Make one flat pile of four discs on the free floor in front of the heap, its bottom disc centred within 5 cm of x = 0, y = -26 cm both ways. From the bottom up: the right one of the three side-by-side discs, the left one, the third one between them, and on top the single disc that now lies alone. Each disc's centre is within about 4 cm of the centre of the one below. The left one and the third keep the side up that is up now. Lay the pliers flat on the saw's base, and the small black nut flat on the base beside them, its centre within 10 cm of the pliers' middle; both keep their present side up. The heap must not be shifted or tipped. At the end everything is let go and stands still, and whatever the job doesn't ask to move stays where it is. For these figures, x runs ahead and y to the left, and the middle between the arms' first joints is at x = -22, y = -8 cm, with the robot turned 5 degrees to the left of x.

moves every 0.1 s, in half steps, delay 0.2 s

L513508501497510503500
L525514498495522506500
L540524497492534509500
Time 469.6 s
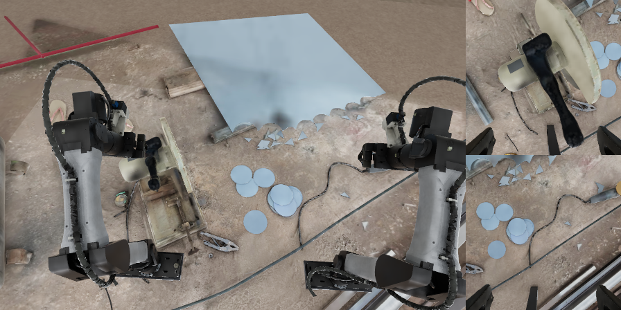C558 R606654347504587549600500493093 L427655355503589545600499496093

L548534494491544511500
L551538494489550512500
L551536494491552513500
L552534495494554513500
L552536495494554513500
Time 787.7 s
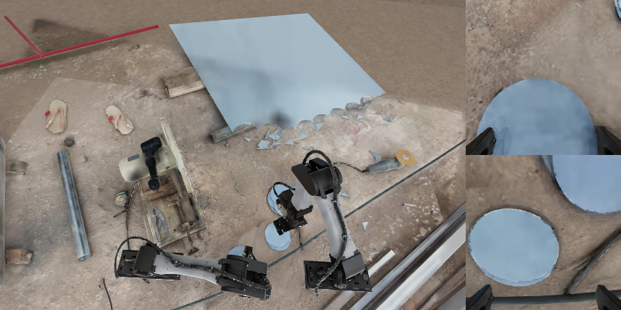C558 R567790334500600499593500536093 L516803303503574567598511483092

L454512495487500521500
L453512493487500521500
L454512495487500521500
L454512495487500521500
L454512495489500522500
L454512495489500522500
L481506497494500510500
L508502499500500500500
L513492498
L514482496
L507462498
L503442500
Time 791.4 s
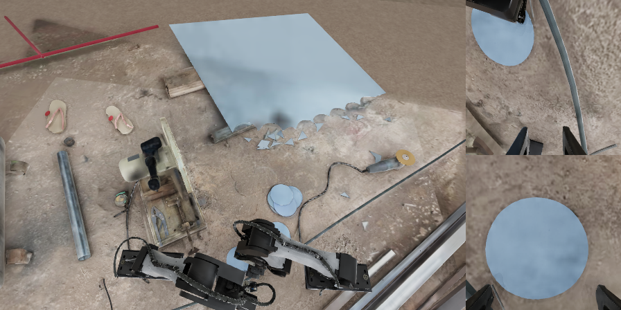C558 R520798300453587518523492597093 L497775274496597523503523403032

R451476489516490524500 L493470457475534502500
R464480492511492518500 L498470453474534499500
R476482500509496514500 L497472458474532499500
R481484507506500511500 L496474459477530499500
R486486507506500508500 L502476462479526497500
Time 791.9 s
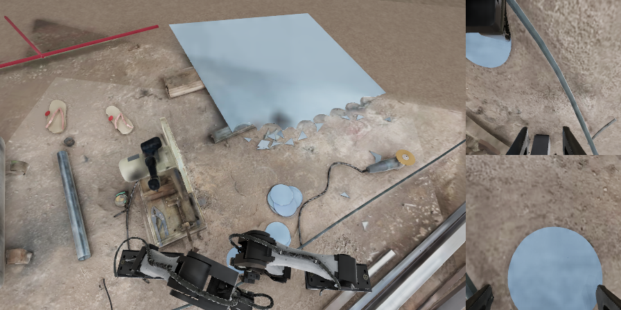C558 R513797296443580519516488598093 L494772269496599514483514402032

R488488505505500507500 L503476460479524497500
R488488505505500507500 L503476463477522496500
R489488504505500507500 L503474463478522494500
R492492503 L503476466480518496500
R496496502 L506480468483514495500
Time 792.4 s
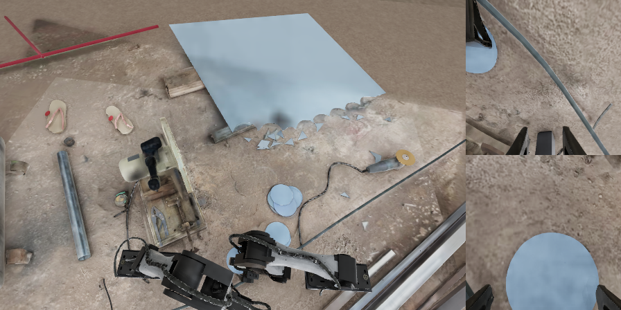C558 R511796297441578521516487598093 L491770266495600509470507405032

L510482474486510495500
L510484477486506495500
L510484477487504494500
R503502497 L510484477487504494500
L509486481488502495500
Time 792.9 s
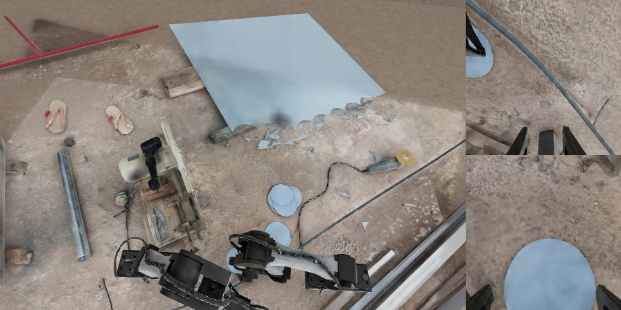C558 R510795298439576522517486598093 L491769265496600506464504407032

L506492487493502496500
L502498494
hold
hold
hold
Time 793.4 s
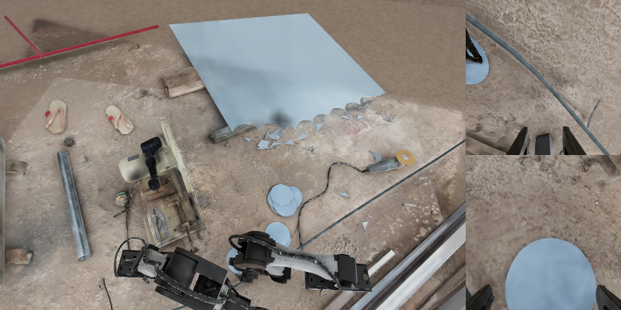C558 R510795297439576521516486598093 L492768262498600501463500407032

hold
R501516493
R500530484
R499538486
R499534492
R496524502
R493518505
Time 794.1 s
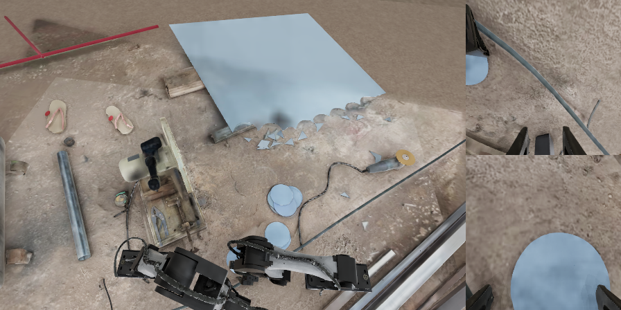C558 R511800295440577521514485598093 L492768262498600501463500407032

R492512503
R492510503
R500510503497500500500
R509514502498500496500
R514514505498500493500
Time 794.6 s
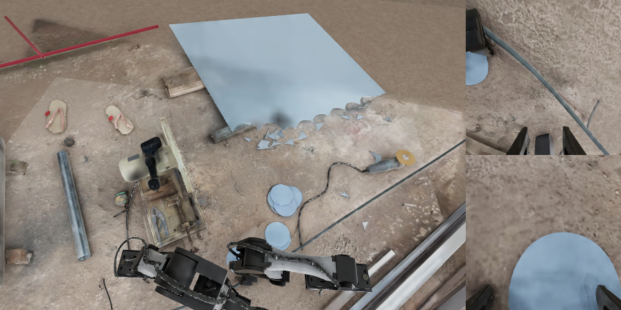C558 R510803295439576521515485598093 L492768262498600501463500407032

R516514506498500493500
R518512513499500492500
R518512519499500492500
R520512528502500491500
R522512535502500491500
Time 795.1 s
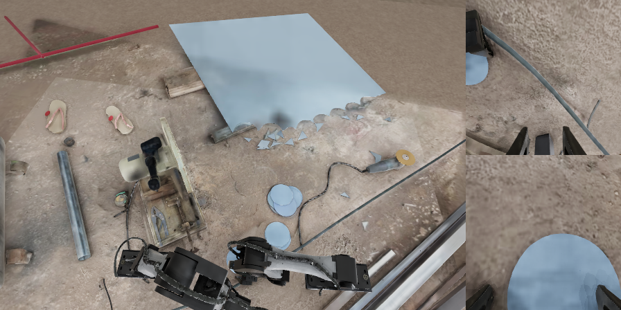C558 R510803296438576521516486598093 L492768262498600501463500407032

R522512538502500491500
R520514538501498490500
R520514538501498490500
R518514537501498490500
R518512540502498491500
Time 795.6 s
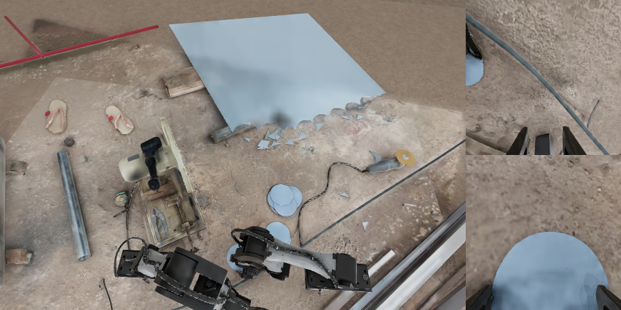C558 R512803302439576522517486598093 L492768262498600501463500407032

R520512541504498490500
R518512543504498490500
R517512544502498489500
R517512544502498489500
R519512548503500487500
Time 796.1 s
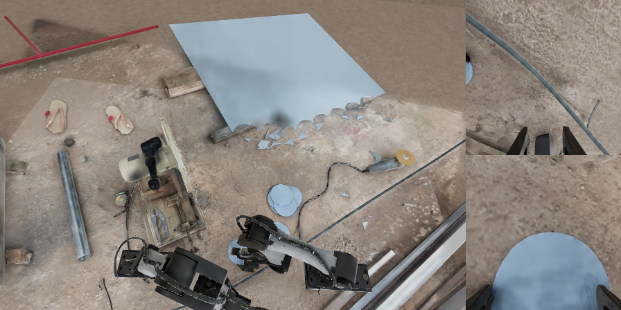C558 R513803308438576521516487598093 L492768262498600501463500407032

R519512548503500487500
R519512548503500487500
R518512550503500487500
R519512551503502487500
R519512551503502487500
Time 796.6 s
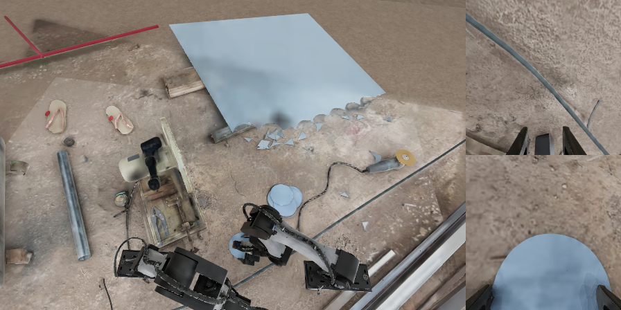C558 R514803315437575519516488598093 L492768262498600501463500407032

R522512551503502487500
R521512540505502486500
R521510537505502486500
R519510536505502486500
R518510540505504488500
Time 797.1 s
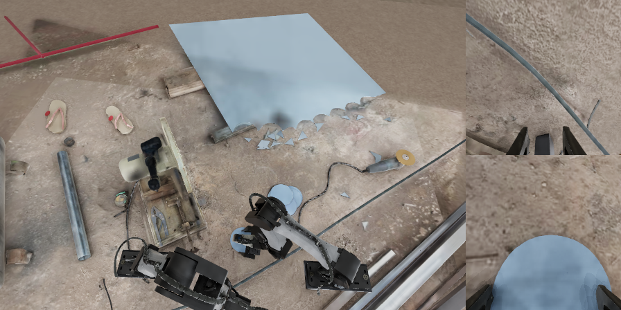C558 R514803321437575519515488598093 L492768262498600501463500407032

R520510538505506488500
R521510537505506488500
R520510538506506487500
R520510541506506487500
R518510540506506487500
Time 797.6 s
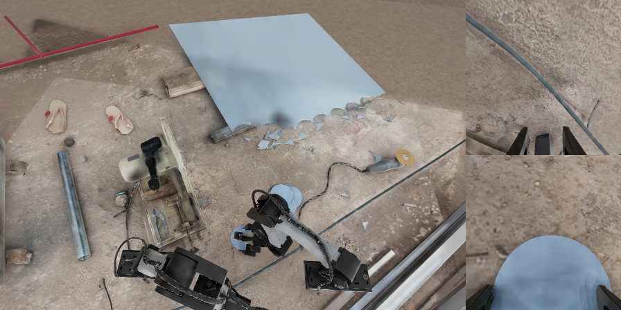C558 R515803324437575518515489598093 L492768262498600501463500407032

R519508536506506487500
R518508531506506487500
R518508529506506487500
R517510526506506487500
R517510526506506487500
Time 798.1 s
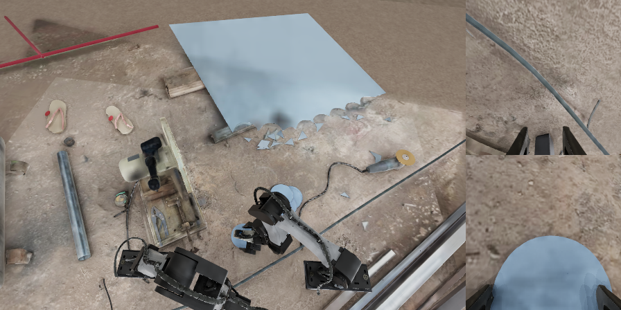C558 R515803325436575518515489598093 L492768262498600501463500407032

R516510527506506487500
R517510526506506487500
R517510526506508487500
R513506509505520488500
R507504492502534491500
R504504495504544493500
R500504497502546494500
R516510509498536493500
R530516518497526492500
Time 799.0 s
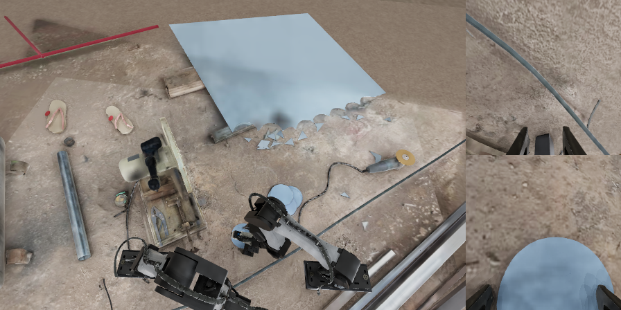C558 R514802324441576527525485596093 L492768262498600501463500407032

R534516525497516492500
R535514533498512490500
R535514536498510490500
R532514536498506490500
R531514538499504489500
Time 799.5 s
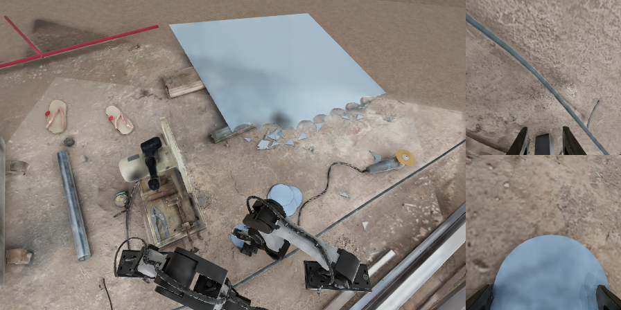C558 R515803327444576533536486592093 L492768262498600501463500407032

R532514539499502489500
R532514539499502489500
R534514540501500487500
R534514540499500486500
R534514540500500484500
